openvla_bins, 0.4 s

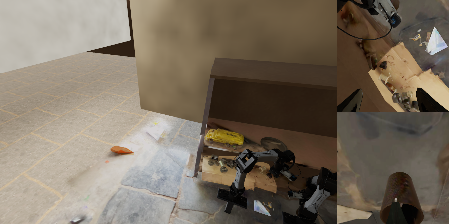R 1021 714 1278, -3 88 48, 34 -44 83, 2. L 826 459 1242, 40 70 59, -79 59 -16, 76. Camera 1417, 0 -85 -53

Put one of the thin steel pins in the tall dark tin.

154 153 136 130 153 143 0 112 206 171 126 135 178 213
